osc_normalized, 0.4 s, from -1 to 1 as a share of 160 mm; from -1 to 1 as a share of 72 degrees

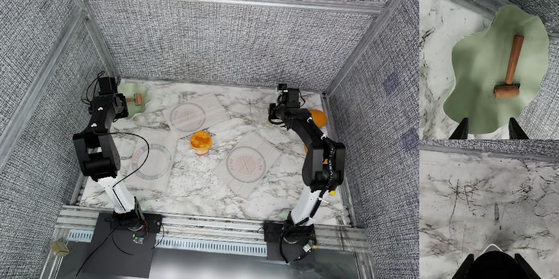R 522 -252 121, 66 7 -75, 11 -99 0, 39. L 468 448 123, 52 16 -84, 79 26 55, 39. Camera -139 26 983, 48 1 -87, 7 -100 2

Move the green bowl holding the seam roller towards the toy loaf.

[-0.110, -0.273, 0.154, 0.001, -0.021, -0.071, 1.00, -0.266, -0.093, -0.163, 0.005, -0.009, 0.007, -0.39]
